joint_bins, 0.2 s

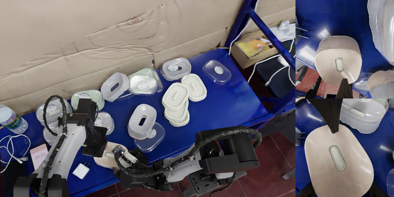R joints 75 96 31 15 33 35, 176 57 29, 67 38 -64, 48 -88 -1, 82. L joints -24 93 61 -57 12 -79, 236 105 74, -9 -20 -98, 82 -58 4, 0. Camera -41 45 922, 42 -17 -89, -38 -93 0

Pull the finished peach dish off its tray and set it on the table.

128 128 128 128 129 128 206 127 127 127 129 128 128 0
